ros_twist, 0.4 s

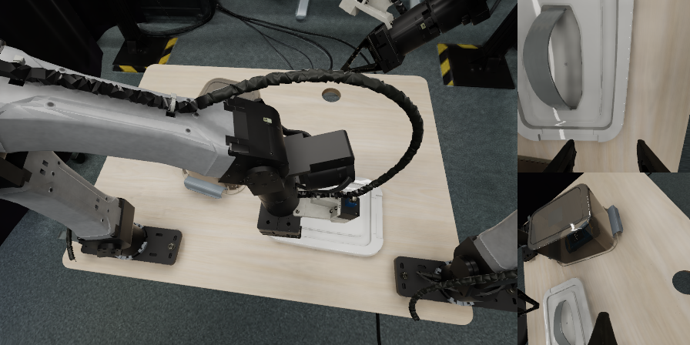R 330 -89 193, -2 71 -70, 85 -36 -39, 0. L 68 -6 82, -1 -18 -98, -100 3 0, 57. Camera -81 1 556, 44 12 -89, 13 -99 -6

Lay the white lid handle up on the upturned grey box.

right_twist: {linear: {x: 0.000, y: 0.000, z: 0.000}, angular: {x: 0.00, y: 0.00, z: 0.00}}
right_gripper: {position: 0.000}
left_twist: {linear: {x: 0.085, y: -0.088, z: 0.002}, angular: {x: -0.01, y: 0.00, z: 0.00}}
left_gripper: {position: 0.057}
